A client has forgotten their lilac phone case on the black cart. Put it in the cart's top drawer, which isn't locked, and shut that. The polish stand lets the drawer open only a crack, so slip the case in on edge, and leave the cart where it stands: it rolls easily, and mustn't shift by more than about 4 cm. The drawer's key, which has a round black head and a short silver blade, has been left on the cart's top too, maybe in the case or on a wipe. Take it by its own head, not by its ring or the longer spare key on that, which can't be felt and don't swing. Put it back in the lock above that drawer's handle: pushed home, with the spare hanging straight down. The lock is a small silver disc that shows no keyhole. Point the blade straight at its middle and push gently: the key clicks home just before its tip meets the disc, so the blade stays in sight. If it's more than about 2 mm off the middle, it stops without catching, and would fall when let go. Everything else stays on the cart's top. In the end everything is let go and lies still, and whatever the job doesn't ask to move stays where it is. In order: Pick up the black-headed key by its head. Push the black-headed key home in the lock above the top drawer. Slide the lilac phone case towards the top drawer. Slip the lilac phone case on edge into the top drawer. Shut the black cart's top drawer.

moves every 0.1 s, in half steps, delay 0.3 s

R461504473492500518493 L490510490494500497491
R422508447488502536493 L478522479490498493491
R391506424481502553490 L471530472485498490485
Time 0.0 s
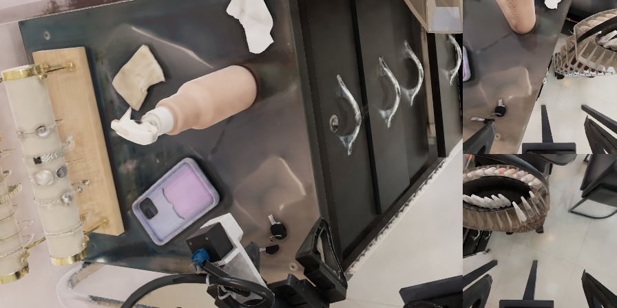C629 R543640236475588539584500554092 L430639161475588539585501553092

R383496410480506563493 L468532469483500488490
R383492407477510566490 L470530471486502488485
R381496406471510566493 L470526474488502490490
R386500404467510564490 L473526474489502491485
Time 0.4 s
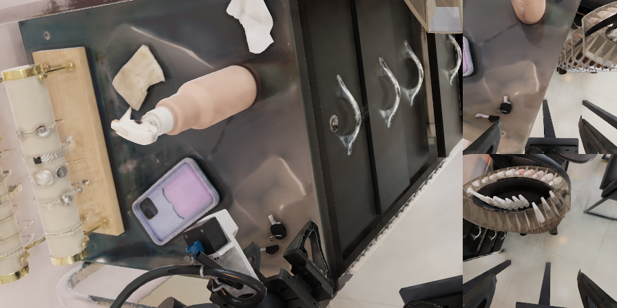C629 R532643229461586534582515556081 L426643157477592532583501555077

R388502404463510562492 L471526475488502490490
R394504405460510560489 L470526471488502490485
R397504408459512558493 L468526469486502488490
R402508411459512555490 L468522472488502493487
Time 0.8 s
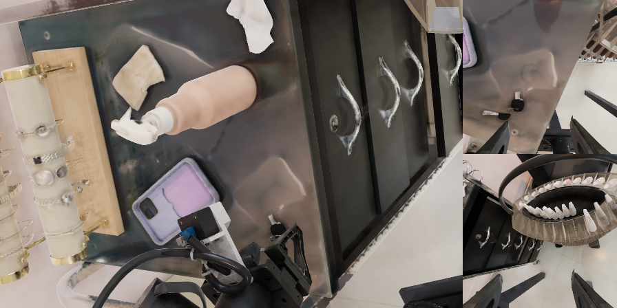C629 R511644216434570528571545554068 L421649152483596523583501556058

R405510416459514552493 L470520476490502495492
R409512426460516551489 L478516485494502500500
R409514432462516550492 L486514488
R407520439462518547490 L492510494
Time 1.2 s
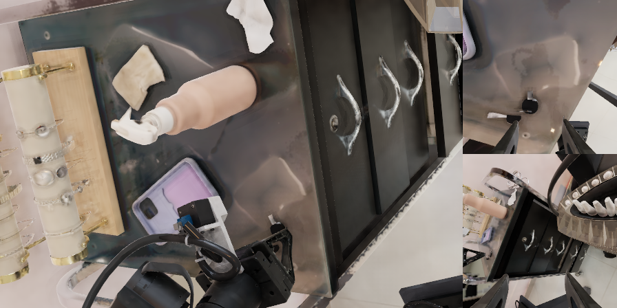C629 R490644200413547516548573548055 L417655148492598515583498556041

R404530442462516541493 L495508494
R404534445463516540490 L495502494
R404532445465516541493 L495500494
R404532445468516541490 L495500494
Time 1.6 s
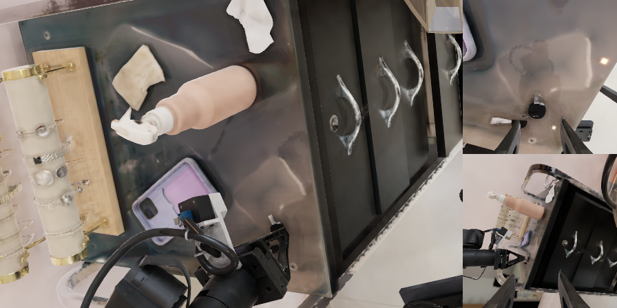C629 R472643185402517510519591536041 L415657147493599514583498555039

R404532445468514541492 L496500496
R397524451469514543489 L496500496
R387502455472512549493
R392492478479510533500
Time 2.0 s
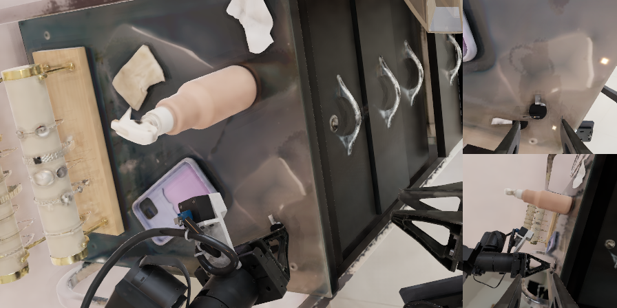C629 R455647172401490511492598520028 L415657146492599514583499555039

R398494497487508515500
R408478515490506510500
R406474522493506510500
R439482519496504507500
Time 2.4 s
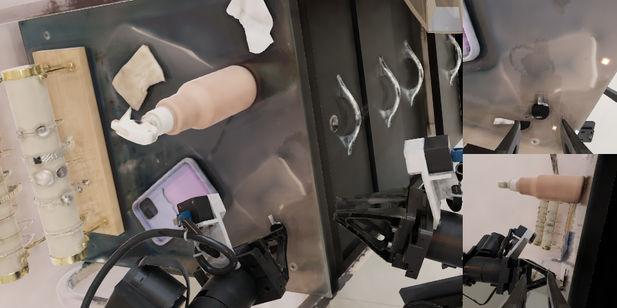C629 R436652165405472516474596510019 L415657146492599514583499556039

R468490516496502504500
R488488508
R491484505
R491486505
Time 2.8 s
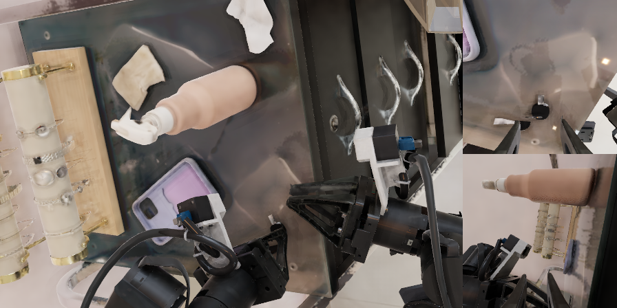C629 R424651166406471519472596508019 L415657146492599514583499556039

R491486505
R494490505
R496498504
R497502503
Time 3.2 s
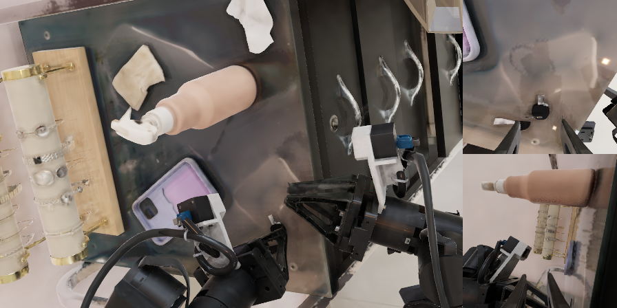C629 R423650166407470519471595508019 L415657146492599514583499556039

hold
hold
hold
hold
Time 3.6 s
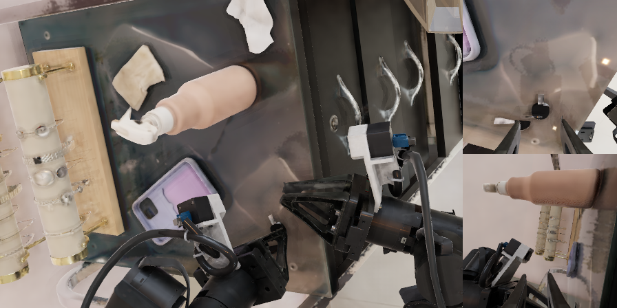C629 R422649167407469519470595507019 L415657146492599514583499556039

L500510500
L500518500
L501520501
L501518501
L501516501
L501516501
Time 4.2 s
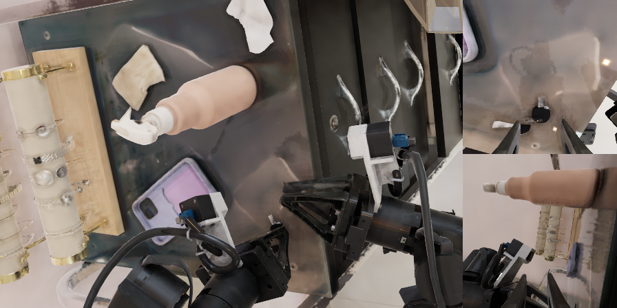C629 R422649167407469519470595507019 L414659146491599514583499556039

L501516501
L501516501
L501510501
L501508501
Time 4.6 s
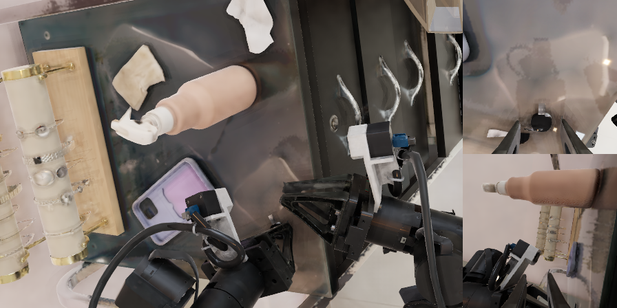C629 R422649167407469519470595507019 L414662146491599514583499556039

L501510501
L501510501
L501510501
L501508501
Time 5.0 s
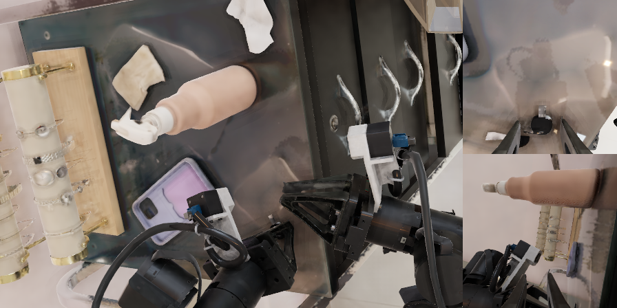C629 R422649167407469519470595507019 L414663146490598515583500556039

L501508501
L501508501
L501508501
L501508501
L501508501
L501508501
L500508500
L500508500497498497495
L500508500497498497495
L500508500497498497490
L497508497496498498490
L497508494496498498490
L499508496496498498490
L499508496496498498490
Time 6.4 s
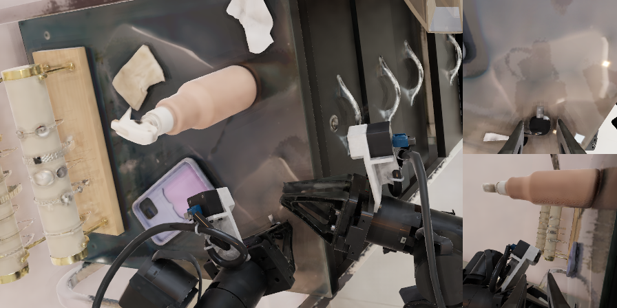C629 R422649167407469519470595507019 L415663146491598515583499556030

L500508497496500498490
L499508496497500497490
L499508496497500497495
L500506497496500498495
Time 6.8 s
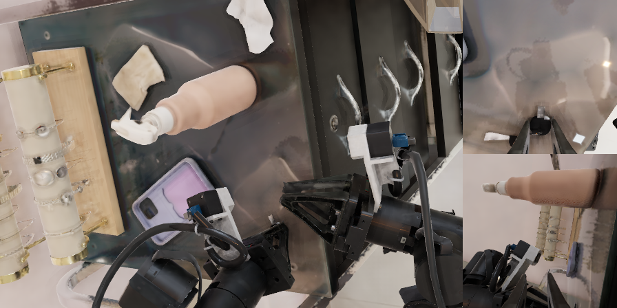C629 R422649167407469519470595507019 L414663146490598515583500556020

L500506500497500497495
L500506497497500497505
L500508497
L499506499
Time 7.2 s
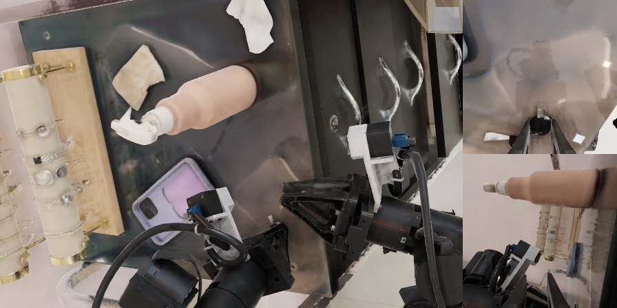C629 R422649167407469519470595507019 L414663146490598515583500556020

L500506497
L500506497
L499506499
L500506500
L500506500
L499506499
L500506497
L499506499
L500506500
L500494500
L500482497
L496468504499486501500
L493452512501474507500
L491440520505462511500
L489430529511456517500
L492430538512450519500
L496434545511448517500
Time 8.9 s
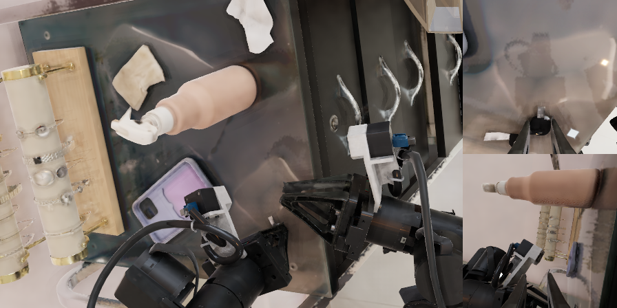C629 R422649167407469519470595507019 L415662146493599511579499562020

L498440554512446516500
L500446558514444517500
L500454538511456515500
L499454534512458513500
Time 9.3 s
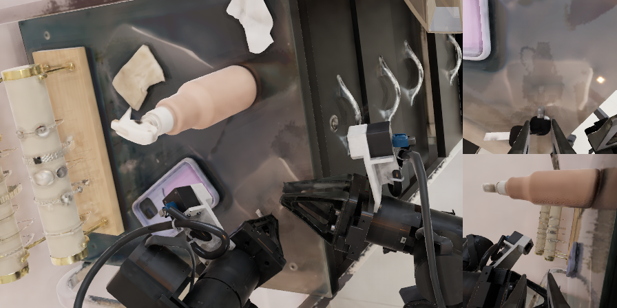C629 R422649167407469519470595507019 L414656153485598510564502577020

L498452532511462515500
L500452538512464516500
L499458525511474512500
L498458518511476512500
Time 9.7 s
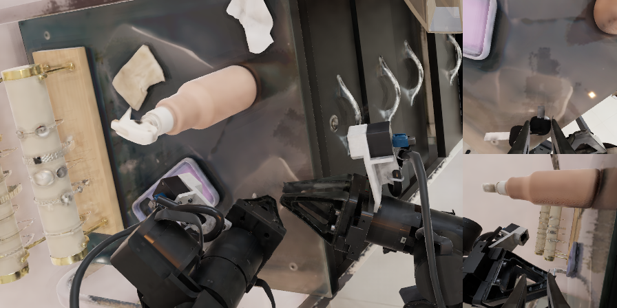C629 R422649167407469519470595507019 L415653160480598507547503588020

L498460518511480512500
L499458523511482512500
L501460521511482512500
L499460520511482512500
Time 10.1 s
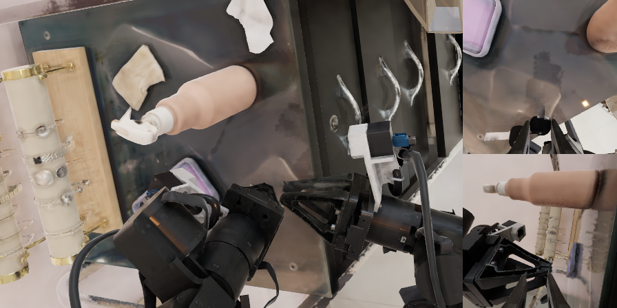C629 R422649167407469520470595507019 L415652164476597505535504594020

L502460520511484512500
L499460517510486510500
L500462511510490510500
L498464507510494510500
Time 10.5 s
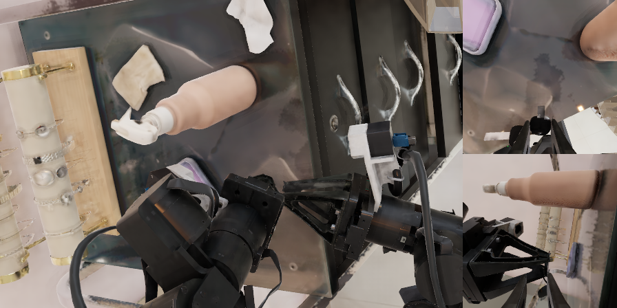C629 R422649167407469520470595507019 L415651167474597504528504596020

L498464504510496510500
L498464504508498509500
L500464506508500509500
L501466504508500509500
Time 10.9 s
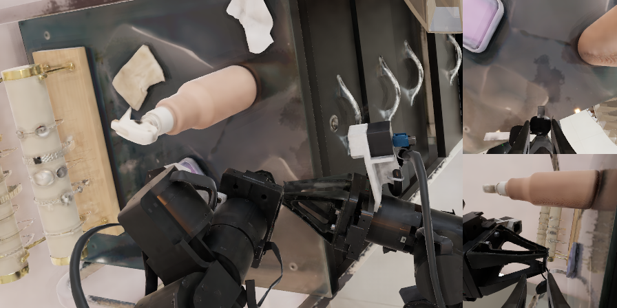C629 R422649167407469520470595507019 L416651168473596503523504597020

L501474501507500507500
L501482499504500504500
L501484499
L503486497
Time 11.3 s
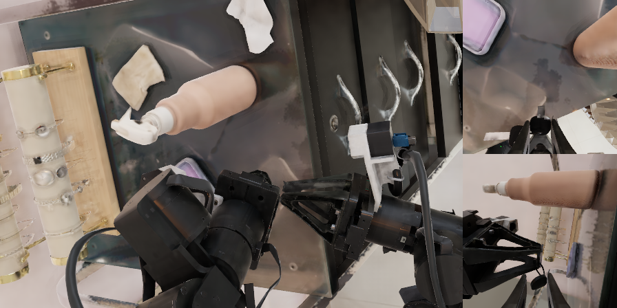C629 R422649167407469520470595507019 L415648169471596504522503597020

L503492497
L503494497
L503494497
L501496499
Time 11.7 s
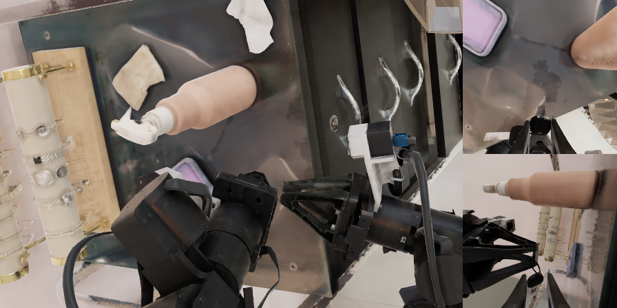C629 R422649167407469520470595507019 L415647169470595505522502597020

hold
hold
hold
hold
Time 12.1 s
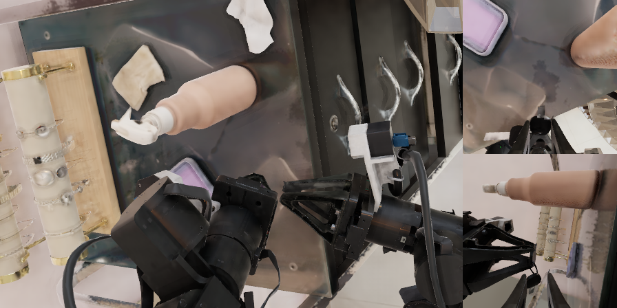C629 R422649167407469520470595507019 L415646169469595506522501597020

L504506499
L507512499
L511518498
L510526496
L513528496
L514524495
L511518498
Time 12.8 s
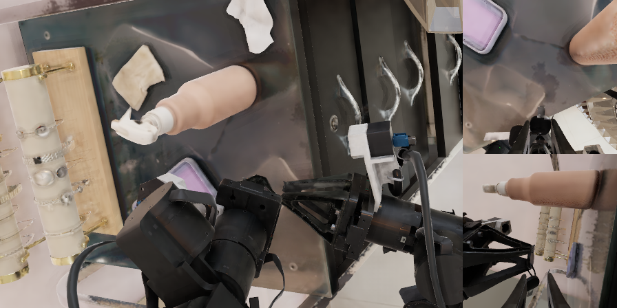C629 R422649167407469520470595507019 L417646168468595507523500597020

L510516496
L513520496
L510520496
L506516497
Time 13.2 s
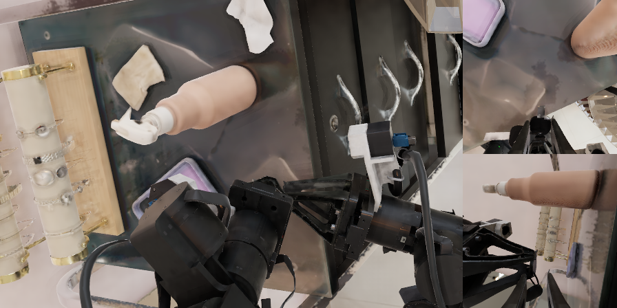C629 R422649167407469520470595507019 L419648168469595507523500597020

L503516497
L501516499
L501516499
L500516500
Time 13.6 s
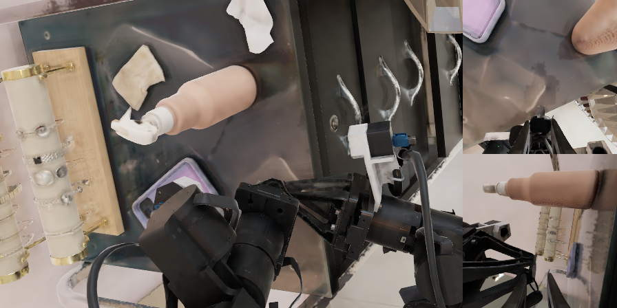C629 R422649167407469520470595507019 L420648168468595507523500597020

L501512501
L501508501
L501506501
L501504501
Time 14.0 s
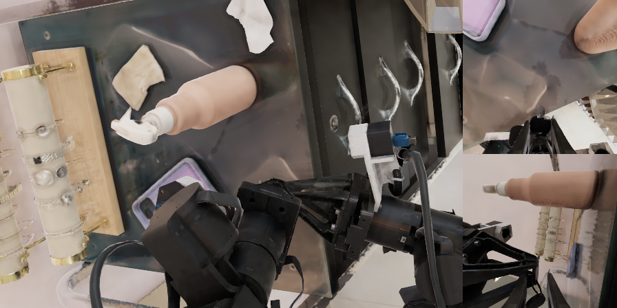C629 R422649167407469520470595507019 L420649167469595506522501597020

hold
hold
hold
R500500500500500500481
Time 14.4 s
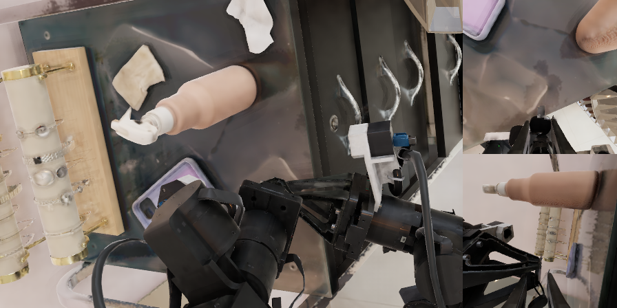C629 R422649167407469520470595507019 L420650167469595505522502598020

R500500500500500500481
hold
hold
hold
hold
